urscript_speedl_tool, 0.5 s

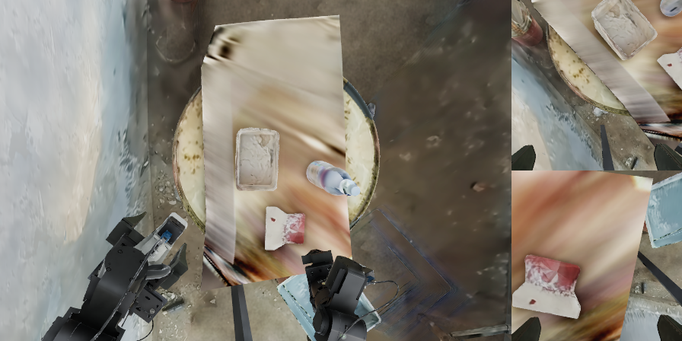R 241 829 -318, 13 99 7, 23 4 -97, 92. L -106 667 -174, 33 86 38, 75 0 -66, 92. Camera 1850, 10 99 -8, 99 -10 0

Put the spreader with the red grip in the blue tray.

speedl(in_tool([-0.021, -0.087, 0.061, -0.05, -0.11, 0.26]), a=5) # right
rq_move(0) # right
speedl(in_tool([0.000, 0.000, 0.000, 0.00, 0.00, 0.00]), a=5) # left
rq_move(0) # left
